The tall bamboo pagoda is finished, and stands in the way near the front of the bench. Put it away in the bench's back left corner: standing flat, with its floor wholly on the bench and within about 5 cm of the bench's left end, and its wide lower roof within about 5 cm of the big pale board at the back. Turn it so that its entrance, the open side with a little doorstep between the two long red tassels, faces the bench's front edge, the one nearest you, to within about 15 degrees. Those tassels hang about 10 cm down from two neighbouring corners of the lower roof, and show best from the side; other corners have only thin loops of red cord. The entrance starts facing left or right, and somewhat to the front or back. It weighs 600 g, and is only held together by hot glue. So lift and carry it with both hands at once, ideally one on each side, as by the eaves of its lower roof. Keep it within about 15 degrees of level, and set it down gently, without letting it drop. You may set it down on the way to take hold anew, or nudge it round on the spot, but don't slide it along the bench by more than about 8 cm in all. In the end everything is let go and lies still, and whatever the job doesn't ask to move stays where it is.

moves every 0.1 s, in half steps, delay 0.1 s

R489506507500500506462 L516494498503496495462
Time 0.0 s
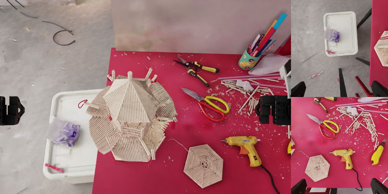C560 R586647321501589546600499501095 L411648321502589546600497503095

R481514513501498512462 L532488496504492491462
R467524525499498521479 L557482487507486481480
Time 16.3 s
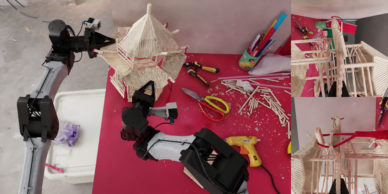C560 R505676363534500594497600501005 L474673405600499507499400497007

R483558498490498486500 L501560512484496500500
R484558500490496486500 L501560512484494500500
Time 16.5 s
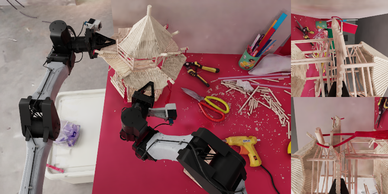C560 R505677363534500594497600501005 L474674405600499507500400497007

R485560500490496486500 L501564512484494500500
R485562500490496486500 L501564510484494500500
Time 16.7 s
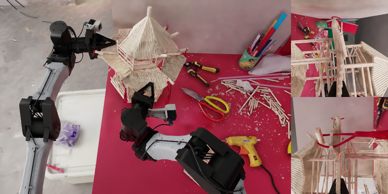C560 R505678363535500594497600501005 L474675405600499507500400497007

R485558500490496486500 L501560510484494500500
R485554500490496486500 L501558510484494500500
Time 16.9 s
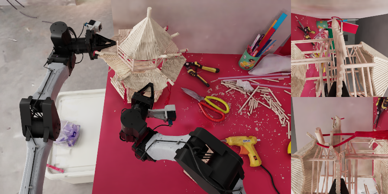C560 R505679362535500594497600501005 L474676405600499507500400498007

R488548501490496486500 L501550510484494500500
R488548501490496486500 L501550510485494500500
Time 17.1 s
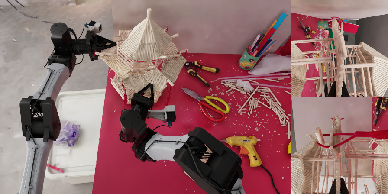C560 R505679362535500594497600501005 L474676405600499507500400498007

R486548502490494486500 L501548510485494500500
R486548502490494486500 L501548510485494500500
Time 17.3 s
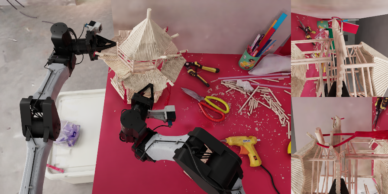C560 R505680362535500594497600501005 L474677405600499507500400498007

R488542501490496486500 L501542510485496500500
R490532501493496488500 L501532510488496501500
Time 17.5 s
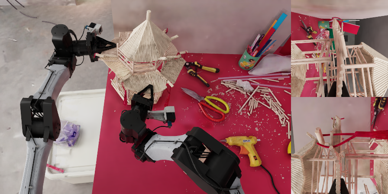C560 R505683363535501594498600500005 L474680405600500508500400500007

R491522498493496489500 L500516508490496501500
R492516500493496489500 L500512506490496501500
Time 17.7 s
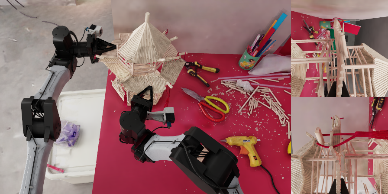C560 R505683363535501594499600500005 L474681406600500508500400500007

R494516500494496491500 L500514506492496500500
R494516500494496491500 L500512506492496500500
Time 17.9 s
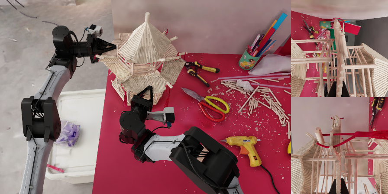C560 R505683363535501594499600499005 L474681406600500508500400500007

R494514500494496491500 L500512506492496500500
R494514500496496493500 L500512506492496500500
R494514500496496493500 L500510506492498500500
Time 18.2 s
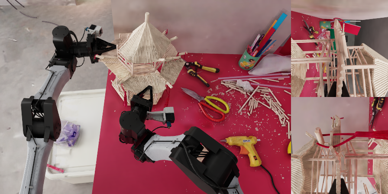C560 R504683363535501594499600499005 L474681406600500508500400501007

R496514499496498493500 L499510504494498500500
R498512499497498495500 L499508504
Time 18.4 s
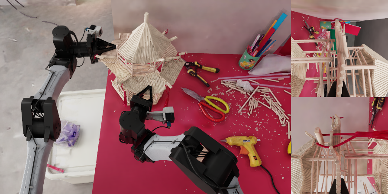C560 R504683363534501594500600499005 L474681406600500509500400502007

R498512499497498495500 L501508502
R499510498497500495500 L501506502
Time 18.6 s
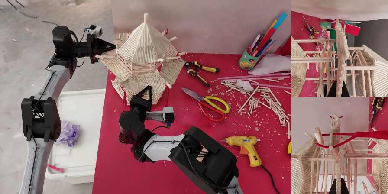C560 R504684363534501594500600499005 L474681406600500509500400502007

R499510498497500495500 L501506502
R499508498497500495500 L501506502
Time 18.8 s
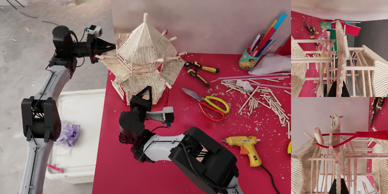C560 R504684363534501594500600499005 L474682406600500509500400503007

R502508499 L501506502
R504506499 L501504502
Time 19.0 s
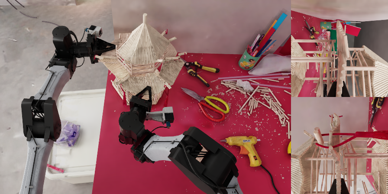C560 R503684363533501594500600499005 L474682406600500509500400503007

R504506499
R504506499
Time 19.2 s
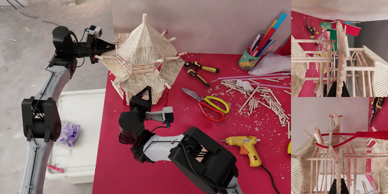C560 R503684363533501594501600498006 L474682407600500509500400503007

R504504499
R504504499
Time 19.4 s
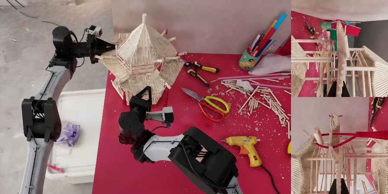C560 R503684363533501594501600498006 L474682407600500509500400503007

R504504499
R504504499
R504504499
R504504499
R504504499498502499540 L500502500498500501540
R504504499498502499540 L498502501498498501540
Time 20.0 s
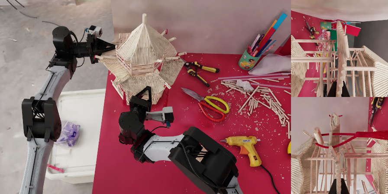C560 R503686362532503595507600495021 L474682408599500513499400506023

R505490503505502509535 L501500487504506501533
R506466509514504521512 L503492474511516501510
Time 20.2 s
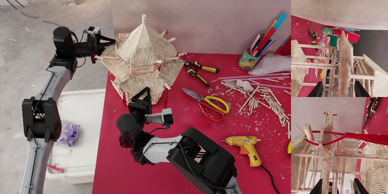C560 R503690361532505595513599490050 L473685411598501518499401511051

R506464509514504523506 L504482470515518500505
R506462509516504523500 L503478472517518502500
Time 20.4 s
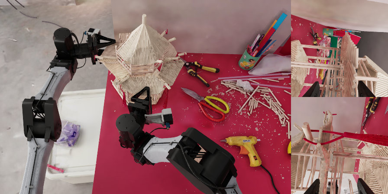C560 R503690361532505595513599490056 L473685410598501517499401511056

R504464507516502523500 L503478474515516500500
R502466506513502519500 L503480479513514501500
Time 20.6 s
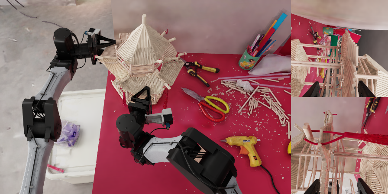C560 R503689361532504595510599492056 L473685409599501514500400508056

R502474491510502514500 L488480487508506500500
R500480477506502509500 L474480497508500500500
